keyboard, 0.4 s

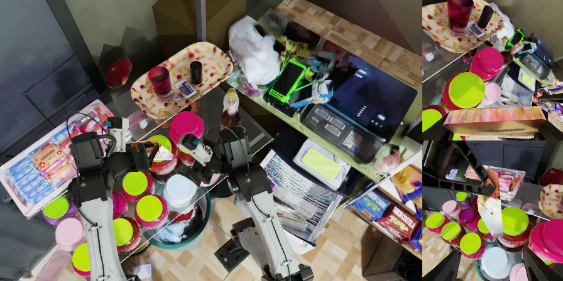R -77 822 358, -85 43 29, 34 3 94, 73. L -188 808 388, 50 54 68, 84 -50 -22, 84. Camera 1231, 0 89 45, 100 0 0

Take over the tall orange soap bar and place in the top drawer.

R> a1 r1 s1 x1 L> d2 w1 e1 x40
